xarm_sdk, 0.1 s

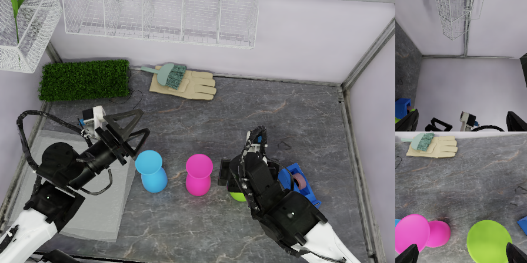R 284 -135 250, 72 12 -68, 6 -99 -12, 90. L 323 116 336, 74 -68 3, -3 1 100, 91. Camera 14 -29 913, 47 2 -88, 8 -100 2
right.set_servo_cartesian([283.9, -135.3, 249.7, -170.2, -46.5, -3.7])
right.set_gripper_position(842)
left.set_servo_cartesian([322.6, 116.0, 336.0, 88.1, -0.6, 47.5])
left.set_gripper_position(850)

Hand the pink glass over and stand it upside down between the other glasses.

right.set_servo_cartesian([283.3, -155.2, 254.7, -167.2, -47.3, -8.5])
right.set_gripper_position(850)
left.set_servo_cartesian([322.6, 115.9, 336.2, 88.1, -0.6, 47.5])
